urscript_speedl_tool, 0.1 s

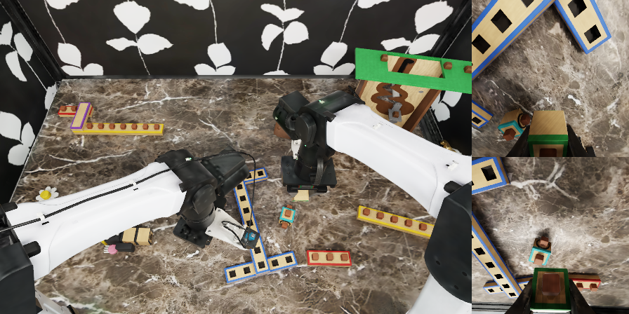R 136 607 287, -2 100 -7, 100 1 -3, 31. L -70 631 212, 0 100 3, -41 2 -91, 31. Camera 712, -1 85 53, 100 1 0

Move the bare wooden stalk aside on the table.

speedl(in_tool([0.027, 0.038, 0.024, -0.21, -0.06, -0.65]), a=5) # right
rq_move(255) # right
speedl(in_tool([0.000, 0.000, 0.000, 0.00, 0.00, 0.00]), a=5) # left
rq_move(255) # left
